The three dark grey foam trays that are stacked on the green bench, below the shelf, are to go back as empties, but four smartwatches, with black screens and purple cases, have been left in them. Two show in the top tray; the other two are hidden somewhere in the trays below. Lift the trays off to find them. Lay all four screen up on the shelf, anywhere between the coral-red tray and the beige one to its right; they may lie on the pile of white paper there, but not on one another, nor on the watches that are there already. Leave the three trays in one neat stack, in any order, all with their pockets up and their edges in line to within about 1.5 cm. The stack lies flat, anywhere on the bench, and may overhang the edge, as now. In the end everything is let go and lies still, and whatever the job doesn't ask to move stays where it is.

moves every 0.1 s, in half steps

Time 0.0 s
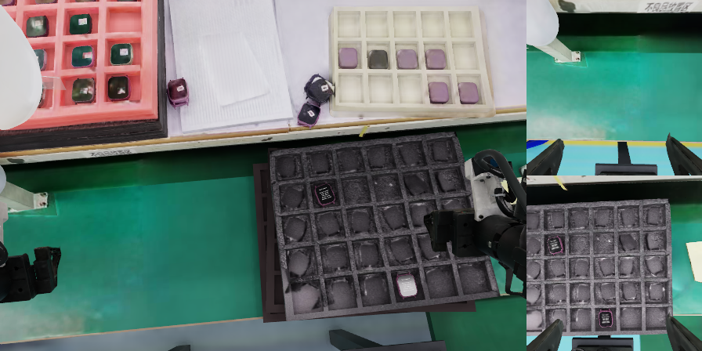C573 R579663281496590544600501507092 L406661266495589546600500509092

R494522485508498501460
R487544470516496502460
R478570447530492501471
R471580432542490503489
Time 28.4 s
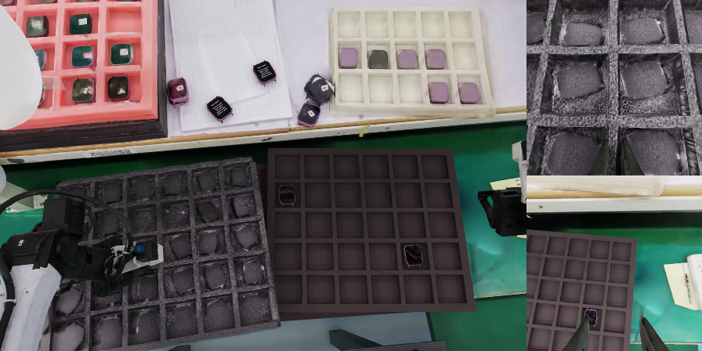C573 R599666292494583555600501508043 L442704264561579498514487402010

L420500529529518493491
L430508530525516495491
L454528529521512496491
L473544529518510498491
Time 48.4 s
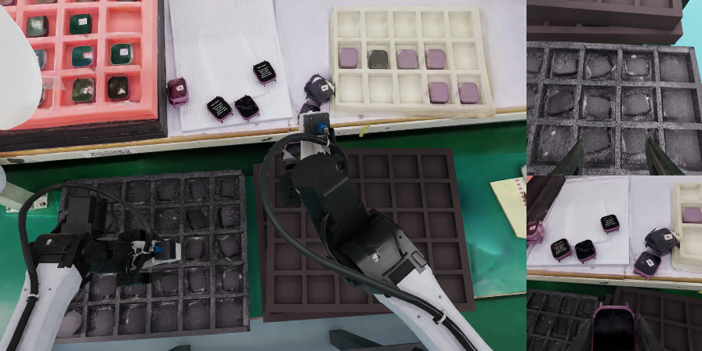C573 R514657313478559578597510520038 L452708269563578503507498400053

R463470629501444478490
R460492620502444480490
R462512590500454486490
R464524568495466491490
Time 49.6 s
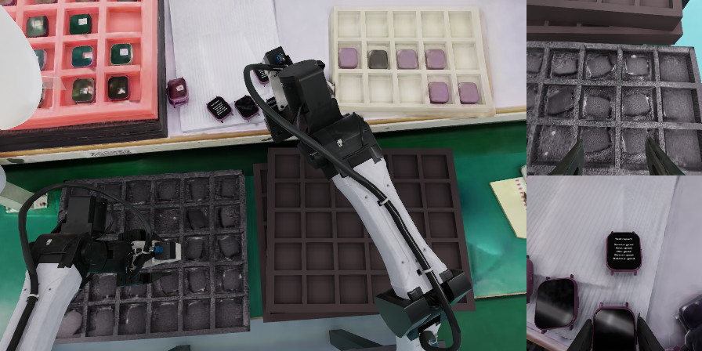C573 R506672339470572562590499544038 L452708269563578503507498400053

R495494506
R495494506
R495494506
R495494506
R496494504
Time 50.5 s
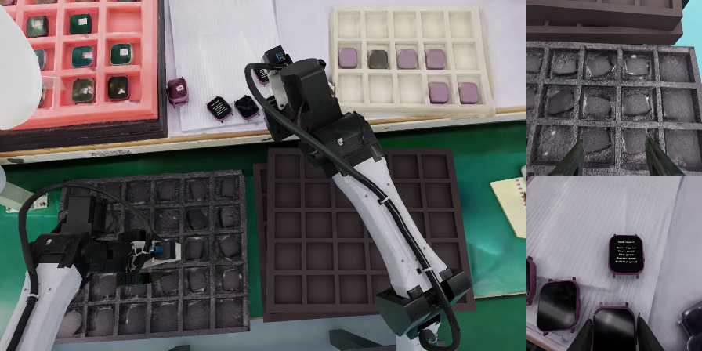C573 R506672339468571562589500546038 L452708269563578503507498400053

R500494500
R502496500
R502496500
R502496500
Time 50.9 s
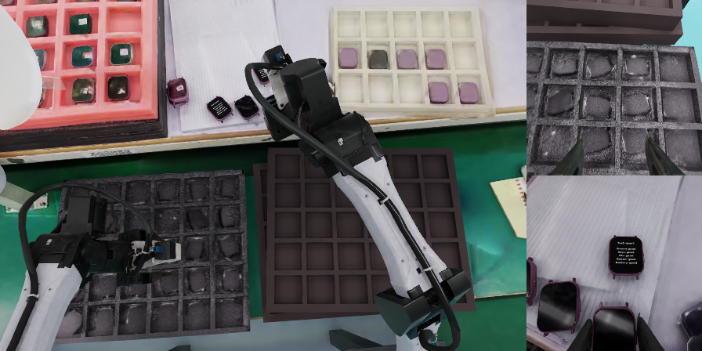C573 R506671339468571562589500546038 L452708269563578503507498400053

hold
hold
hold
hold
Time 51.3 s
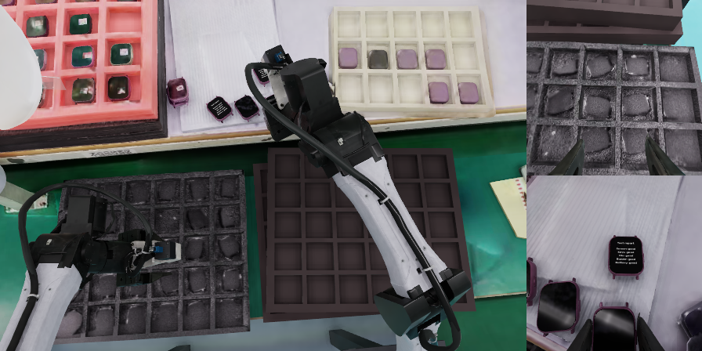C573 R506671339468571562589500546038 L452708269563578503507498400053

hold
hold
hold
hold
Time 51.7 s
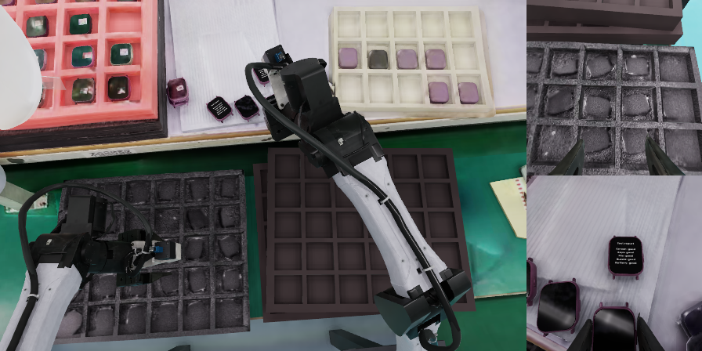C573 R506671339468571562589500546038 L452708269563578503507498400053

hold
hold
hold
hold
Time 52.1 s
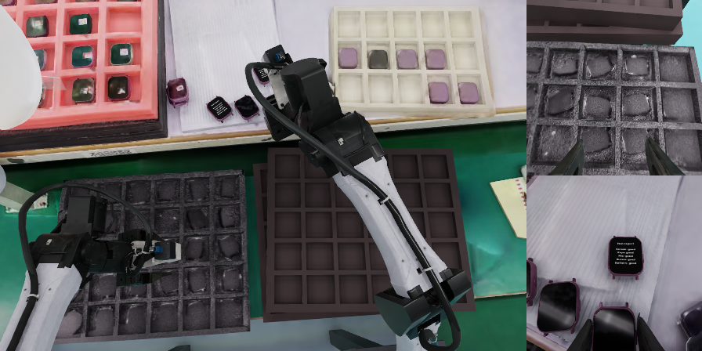C573 R506671339468571562589500546038 L452708269563578503507498400053

hold
hold
hold
hold
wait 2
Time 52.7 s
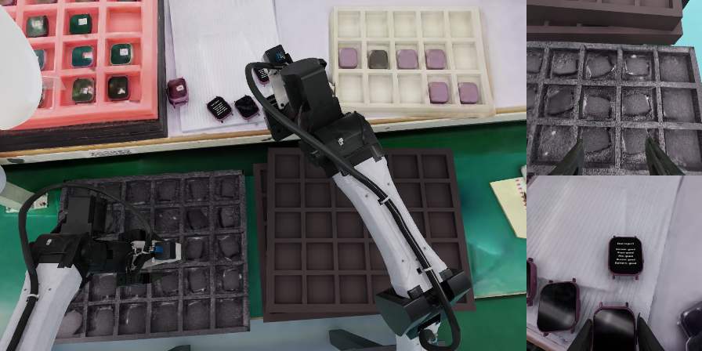C573 R506671339468571562589500546038 L452708269563578503507498400053

R500498498500500500514 L528498503
R500498498500500500506 L556496504
R503478494504500502500 L602492506498502500500
R505458489508500503500 L628488505
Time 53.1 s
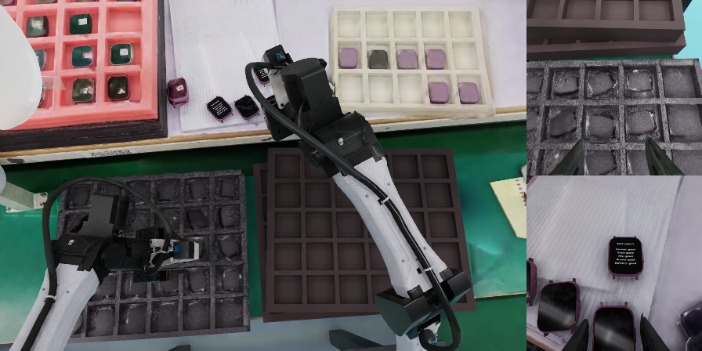C573 R506671339468571563589500546044 L463707270563577503502502400053

R519432472513500508500 L646486507492496501500
R533404455519500510500 L653486513490494501500
R569408423513506508500 L657494516486492502500
R594434402502512502500 L657502516485490504500
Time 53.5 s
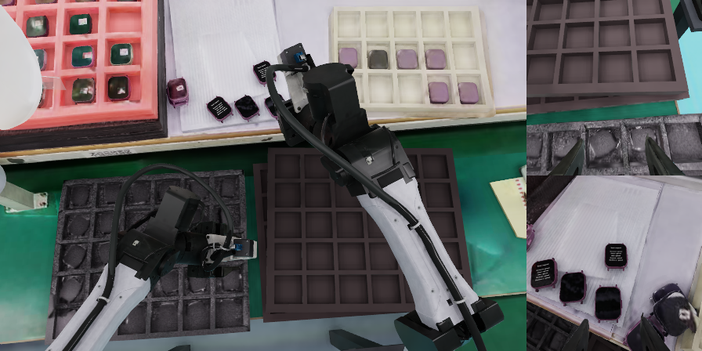C573 R513657332466564569590500544044 L490704271565576500496503400053

R613478394490516499500 L657502518487490505500
R621512393482520496500 L659502520489490505500
R628532400478520496500 L661506522491490505500
R629536406478520496500 L660514524493492505500
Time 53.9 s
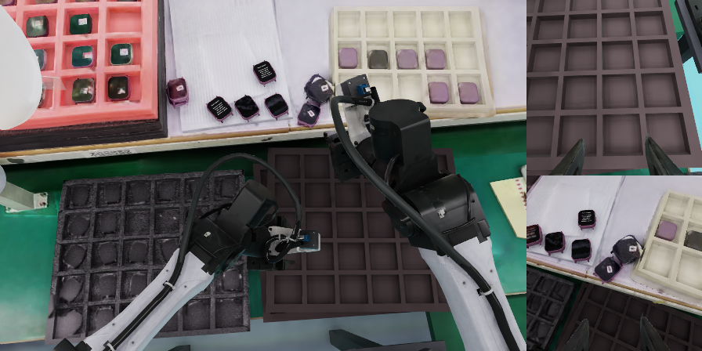C573 R535654315475569568594500534044 L518702274565576497495501400053

R634538417480520498500 L660524524498492502500
R634540423480518498500 L656536524500490500500
R635544431480514498500 L638550524500490498500
R632548437480510498500 L622558524502490496500
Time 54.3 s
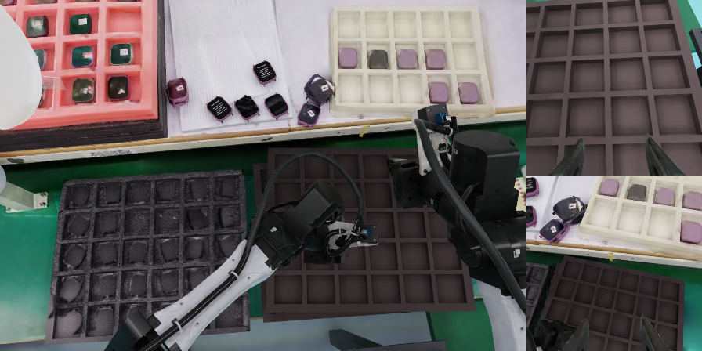C573 R561656303487574566598501518044 L544705277567574499495503400053

R630550438480508498500 L576564519500490502500
R628550440480506498500 L543568513495492507500
R611546446482502498500 L519548510495494507500
R596544453484500498500 L509532507498494504500
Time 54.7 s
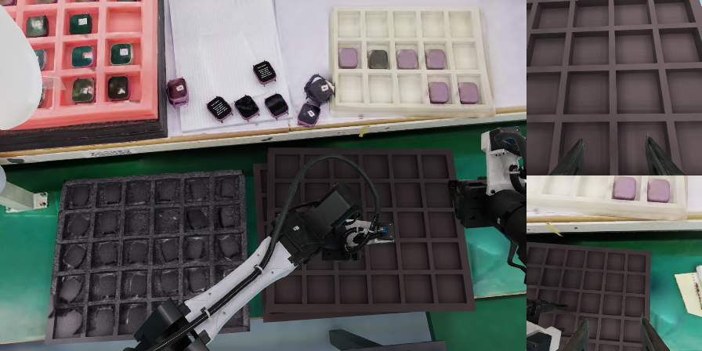C573 R586661295497580560600500506044 L552712279566575499497502400053

R565538463488496501500 L506522503
R545536473490494503500 L506520503
R516534484489492505500 L502522500497496506500
R497532492491490505500 L502522500
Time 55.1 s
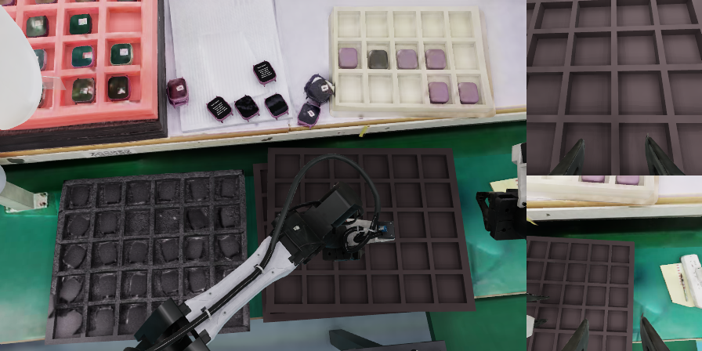C573 R596662290499581559600498505044 L552712279567575500498502400053

R488530497491492507500 L504520500
R490530499491494507500 L504518498
R490530497491496507500 L502510498
R492530497491496507500
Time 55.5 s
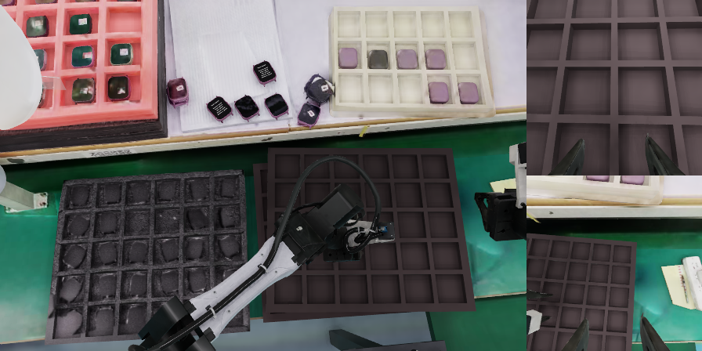C573 R595662290497581558600498507044 L552715279565576500499501400053

R492528497491498507500
R496518500493498505500 L500496502
R496510500
hold
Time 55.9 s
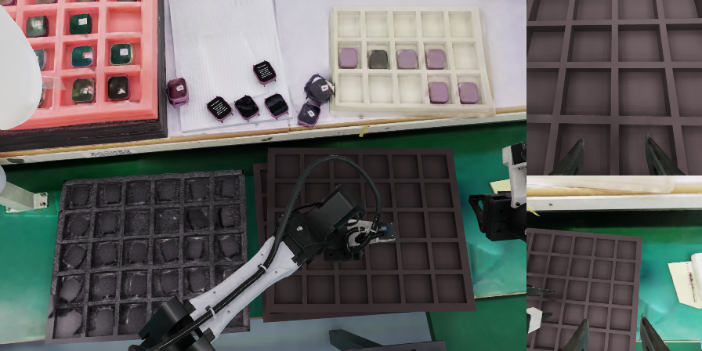C573 R594665290495583556600501508044 L552714279565576500499501400053

hold
hold
hold
L500516502500502502479
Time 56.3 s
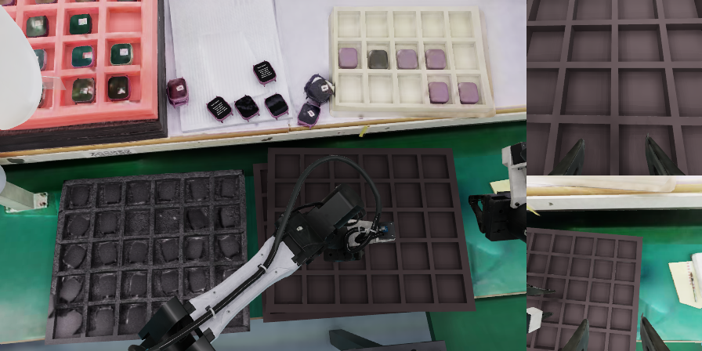C573 R594666290494583555600501508044 L552714279565576500499501400048

L500532502498502504479
L498544502495502506489
L496546500495500506500
L498526502
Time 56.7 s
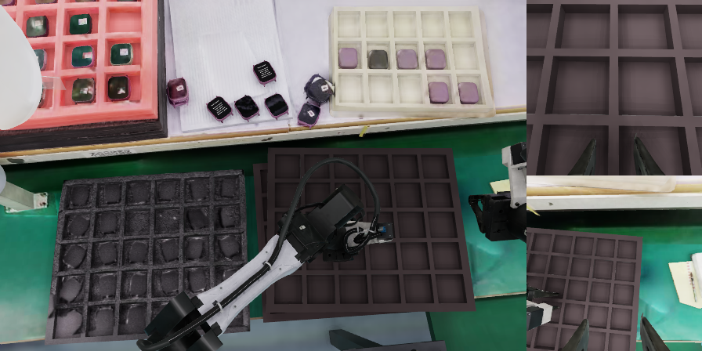C573 R594666290494583555600501508044 L552721279563578498499499400032

L498510502
L498504502
L498504502
L498504502
L498504502
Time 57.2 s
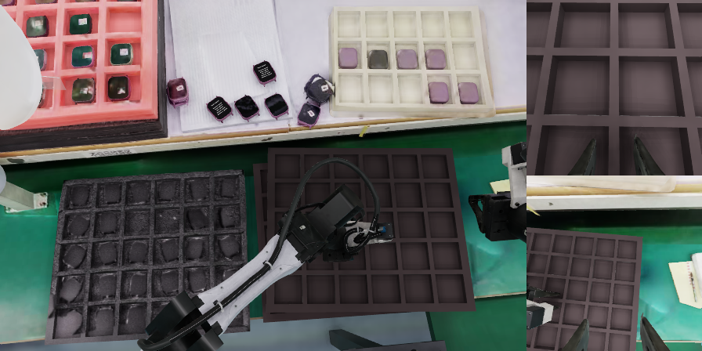C573 R594666290494583555600501508044 L552721279563578499499499400032

L496506500
L496506500
L494508497
L494506497
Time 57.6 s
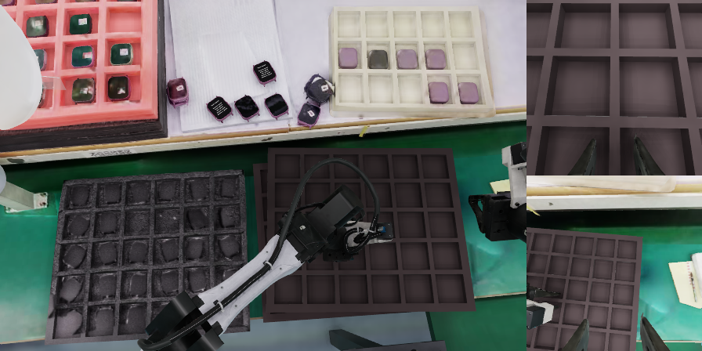C573 R594666290494583555600501508044 L552721279563578499499499400032

L496504498
hold
hold
L500500498500502502468
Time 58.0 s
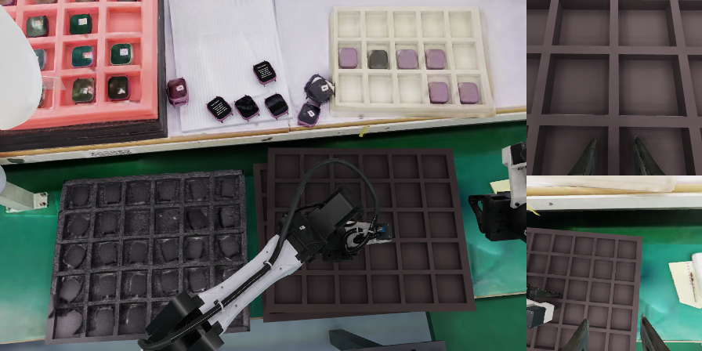C573 R594666290494583555600501508044 L552722279563578499499499400021

L500500498500502502468
L500498500500502500490
L500498500498500500491
L500500498498500500491
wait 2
L502480500500500498491
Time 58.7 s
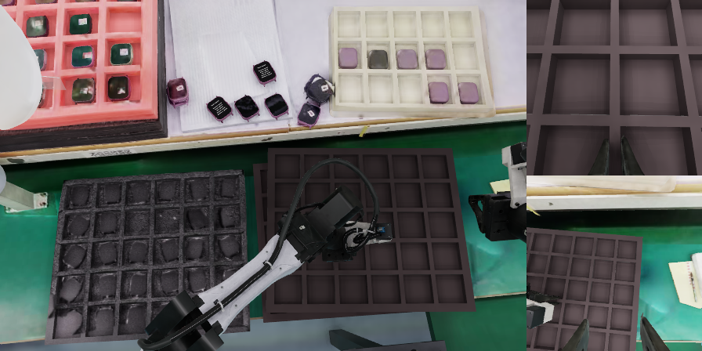C573 R594666290494583555600501508044 L552722279563578499499499400009

L502462500
L482442498
L466428498500500496491
L430426492
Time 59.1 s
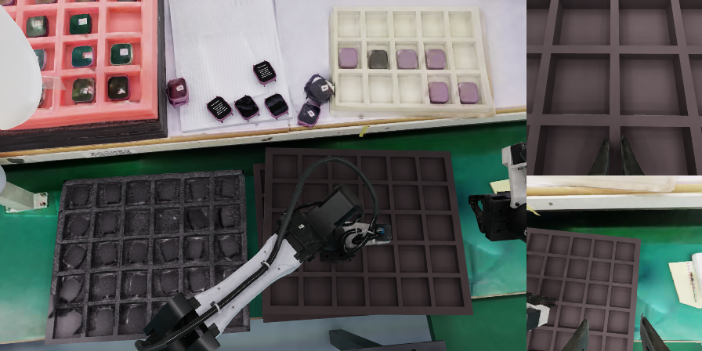C573 R594666290494583555600501508044 L549719277560580496497497400009

L398426490502498496491
L368434495505496494491
L351442499509494493491
L343450498511496491491
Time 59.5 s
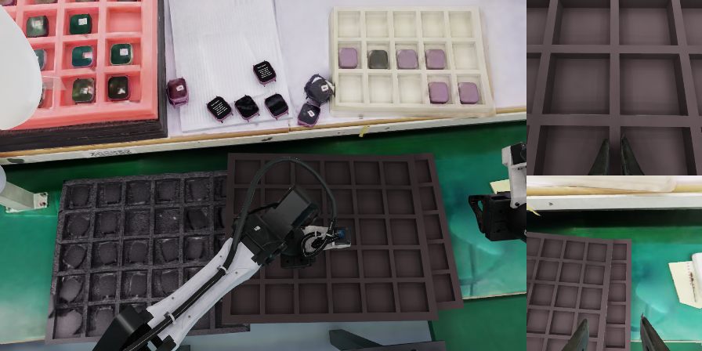C573 R594666290494583555600501508044 L526716274558582495501493400009

L344452494511498491491
L346456492511500491491
L348460491513504489491
L349462487513506489491
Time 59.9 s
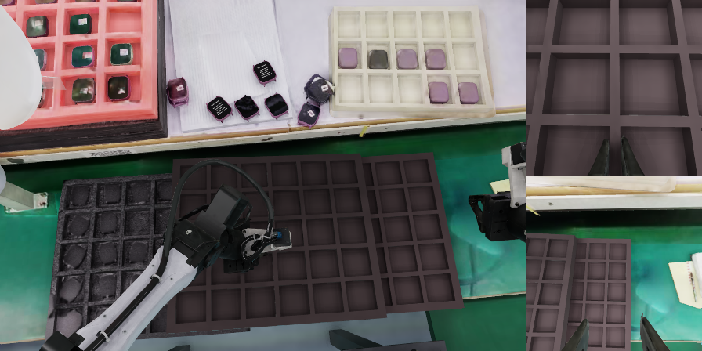C573 R594666290494583555600501508044 L497714273557582496505492401009

L351464485515506490491
L353468485515508490491
L353470485517508490491
L354474487519510490491
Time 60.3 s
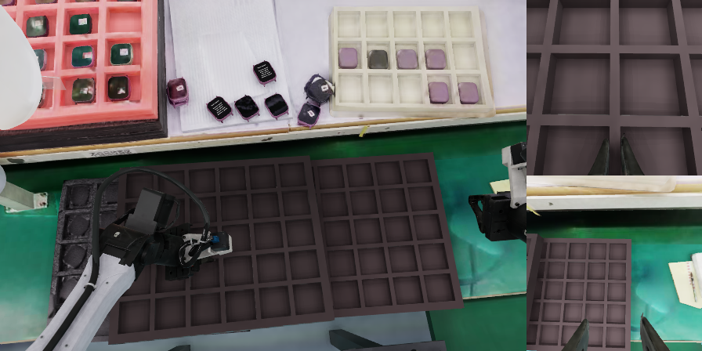C573 R594666290494583555600501508044 L469712270557582496509489401009

L354476487521512492491
L360480488523512493491
L366486491525514495491
L390494492525514495491
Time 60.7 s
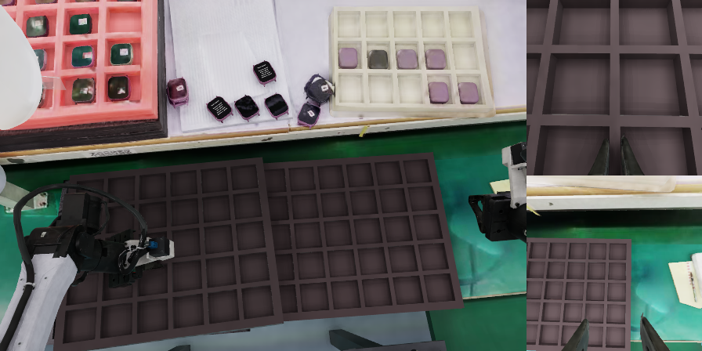C573 R594665290494583555600501508044 L446711267559581497511489401009

L410500496523514497491
L436516501520514498491
L447532502516512498491
L470534503512510499491
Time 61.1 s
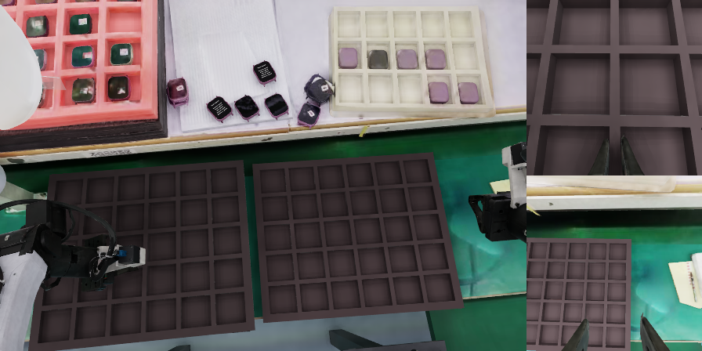C573 R594665290494583555600501508044 L433714266560580500507494400009

L486536498508508499491
L496534500508506501491
L498530498506502501491
L498528498
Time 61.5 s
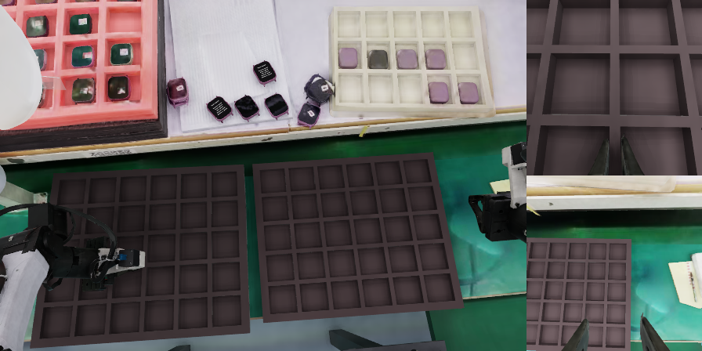C573 R594665290494583555600501508044 L432719267560580500505497400010

L498528498
L498522498
L498514496
L499510494
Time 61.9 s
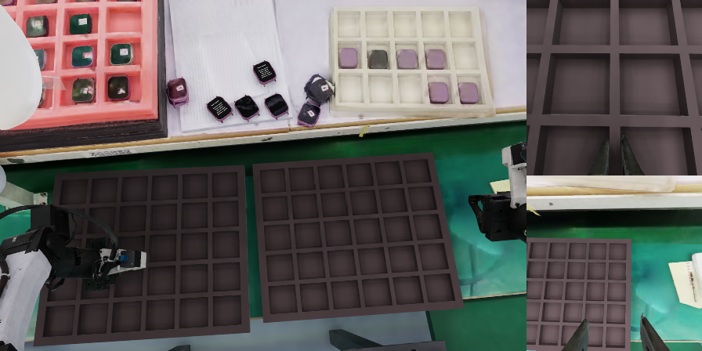C573 R594665290494583555600501508044 L432721267561579501504498400009

L499510494
L499510494
L499510494
L499508494
L496504496
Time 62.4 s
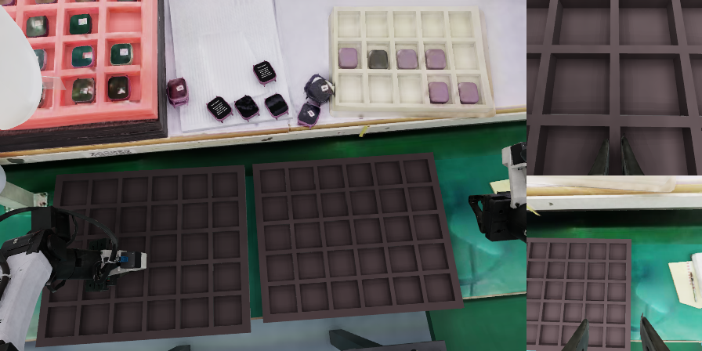C573 R594665290494583555600501508044 L432722267562579502505499400009

L496504496
L496504498
L496502498
L496502498
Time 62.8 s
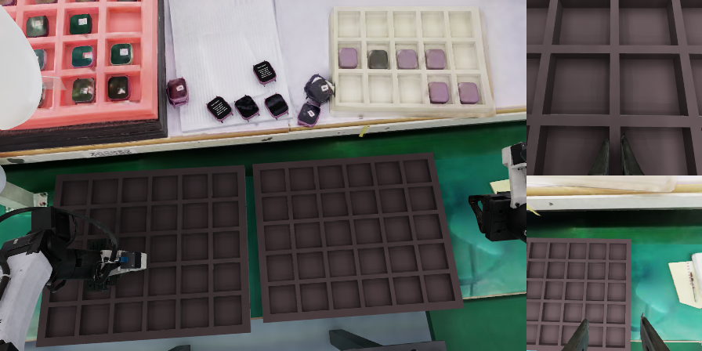C573 R594665290494583555600501508044 L432722267562579502504499400009

L496502498
L496502498
hold
L498500500498500502540
L498500500498500502540
L497480510512500503531
L494462532529500507507
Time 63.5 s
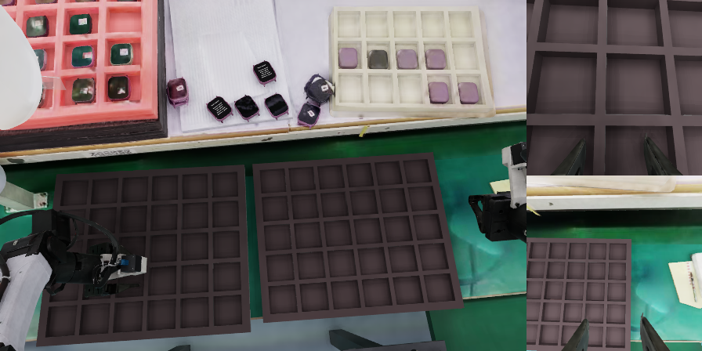C573 R594665290494583555600501508044 L432721264560580500504497400052

L505430527522500504500
L522400515506500497500
L566388522501500492500
L607386532505500491500
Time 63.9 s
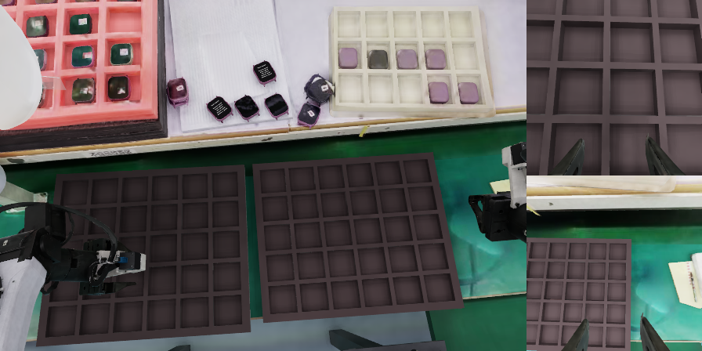C573 R594665290494583555600501508044 L435711265557582499503497400053

L648412529505498489500
L666436527504494486500
L678456524502490484500
L681462517496488483500
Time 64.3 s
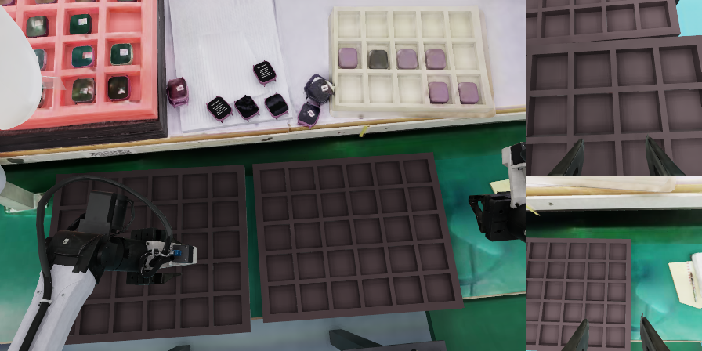C573 R594665290494583555600501508044 L461705269557582501499502400053

L678466508492486485500
L674472508489486487500
L674476514489486489500
L675480516489488491500
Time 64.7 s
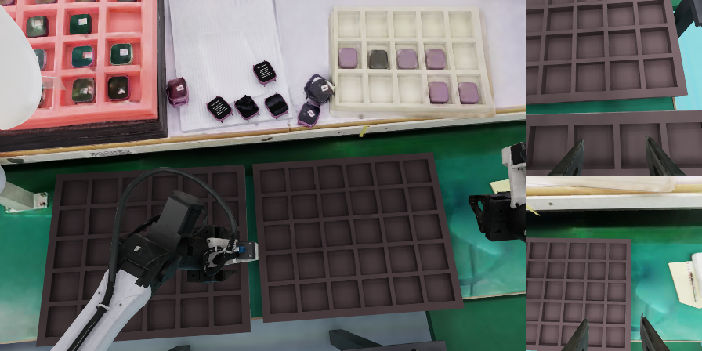C573 R594665290494583555600501508044 L486704270560580502501502400053

L675484516491490491500
L677484518495490491500
L675494518495492491500
L677502520497494490500
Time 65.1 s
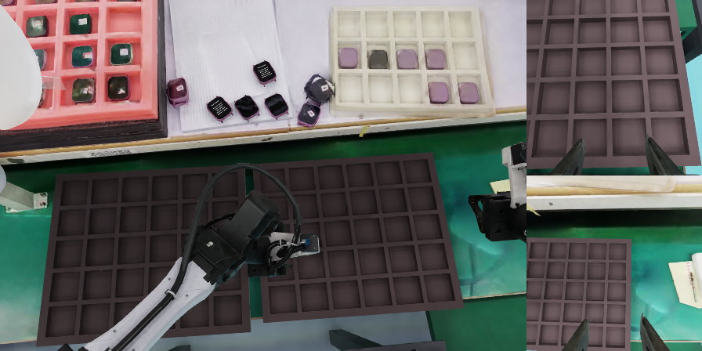C573 R594665290494583555600501508044 L517706272560580502504500400053

L671524521499494488500
L665540521504496486500
L637552516504498486500
L617556513504500486500
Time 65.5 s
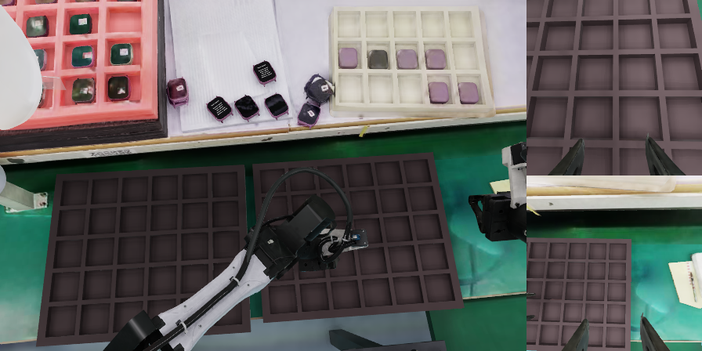C573 R594665290494583555600501508044 L540717276563577506506503400053

L578546507499500492500
L552534502
L536508498499504494500
L532488498501506492500
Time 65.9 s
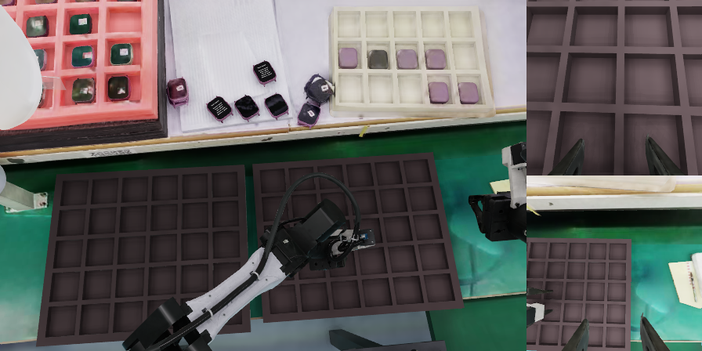C573 R594665290494583555600501508044 L545726277562578506508502400053

L531480495501506492500
L529480493501506492500
L529482493501506492500
L527484491501506492500
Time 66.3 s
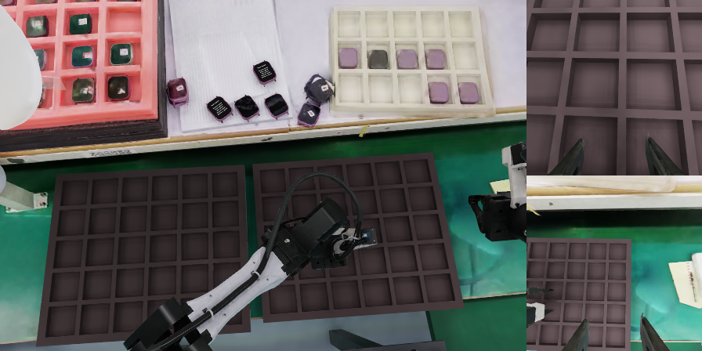C573 R594665290494583555600501508044 L546724278563577507508503400053

L523486491499506494500
L515494492498506496500
L509496495
L502500496
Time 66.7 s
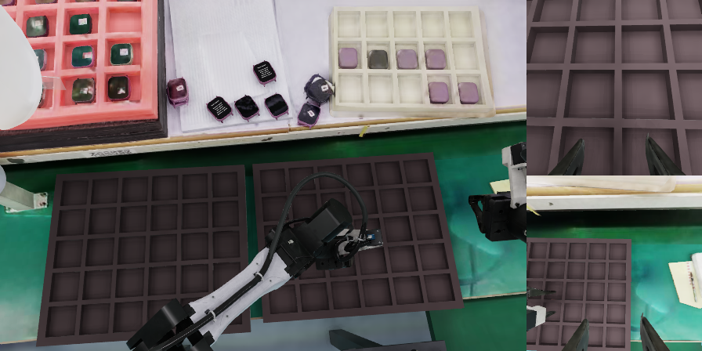C573 R594665290494583555600501508044 L548723277565576506507502400053

hold
hold
hold
hold
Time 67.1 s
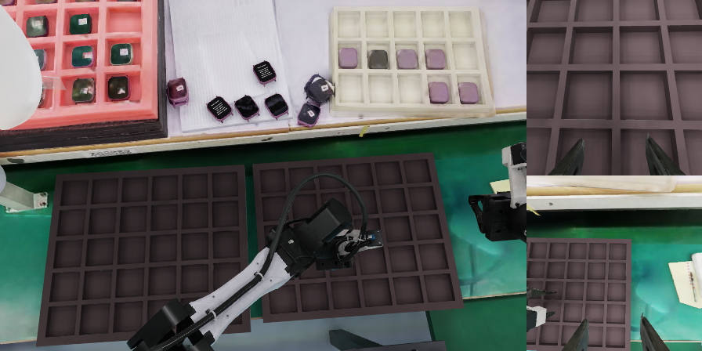C573 R594665290494583555600501508044 L549723277565576505506502400053

hold
L496516500498500502478
L494532499497502506478
L492544499495502507489
